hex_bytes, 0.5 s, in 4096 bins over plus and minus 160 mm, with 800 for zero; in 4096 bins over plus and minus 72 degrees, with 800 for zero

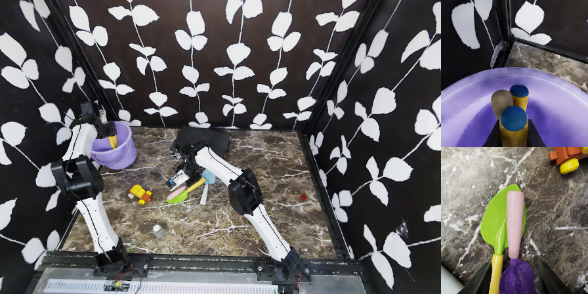R -156 801 452, -37 92 -12, -69 -19 69, 52. L -539 706 682, -19 78 60, 95 -1 31, 24. Camera 875, 1 77 64, 100 -2 0

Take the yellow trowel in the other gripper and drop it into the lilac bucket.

8277FD8237FE7DA8047527EE7E88108017FC801FFF
